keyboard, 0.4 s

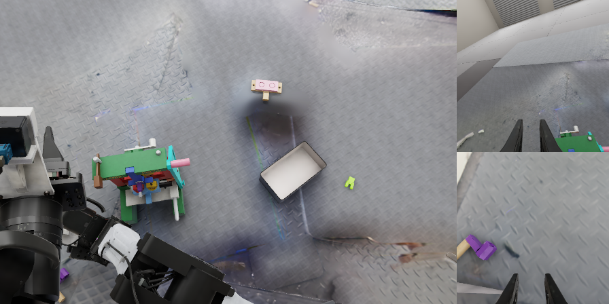R -383 814 73, -68 73 -5, 4 10 99, 29. L -233 351 155, -26 20 94, 93 32 18, 20. Camera 875, 0 93 36, 100 0 0

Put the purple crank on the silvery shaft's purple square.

R> a13 f4 s19 k5 q10 x1
